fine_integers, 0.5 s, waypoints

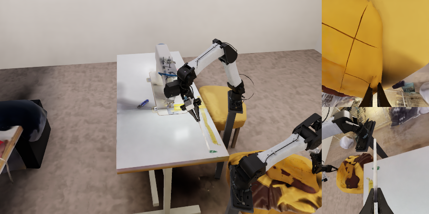R 212 61 140, -51 63 -59, 84 25 -48, 8. L -397 59 -101, 13 15 -98, -97 -17 -15, 9. Camera 210 951 885, 16 -78 -61, -98 -20 0
21173,6086,14008,-15091,-16009,-1430,768,-39727,5922,-10142,-22621,18778,-13,878

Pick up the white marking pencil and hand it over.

21336,5990,13889,-15145,-16073,-1517,0,-39874,5825,-10174,-22668,18821,-27,3758
